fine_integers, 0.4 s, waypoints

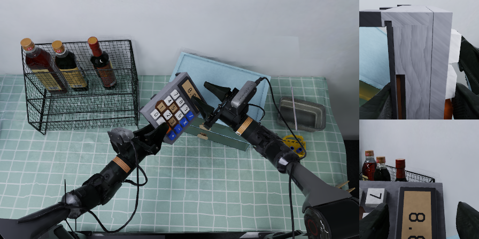R 381 -68 301, 63 77 7, 77 -63 0, 52. L 297 49 258, 77 -63 -4, -42 -56 71, 43. Camera -1 1 937, 43 -1 -90, 0 -100 1
38100,-6821,30093,-16240,-7699,-17460,5235,29687,4897,25829,17632,955,12610,4281

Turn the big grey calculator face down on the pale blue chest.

37406,-11299,30636,-17299,-7888,-18028,5384,30184,4505,26518,17606,93,13626,0
